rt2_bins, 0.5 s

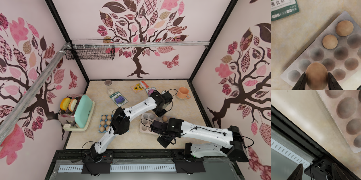R 67 -138 124, 0 0 -100, 70 -71 0, 49. L 269 -135 124, 14 -21 -97, -82 -57 0, 38. Camera -131 43 888, 64 0 -77, -1 -100 -1

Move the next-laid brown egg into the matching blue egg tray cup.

0 128 128 128 128 128 128 121 130 185 127 136 127 122 164
